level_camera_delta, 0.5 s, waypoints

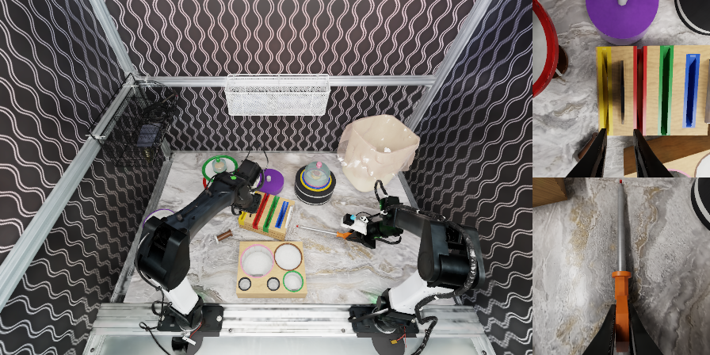R 308 846 399, -59 79 17, 28 -1 96, 13. L -70 740 471, 11 94 33, 95 0 -32, 29. Camera 870, -1 77 63, 100 1 0

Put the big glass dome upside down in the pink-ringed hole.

R501466500499499500518 L500500500500500500501
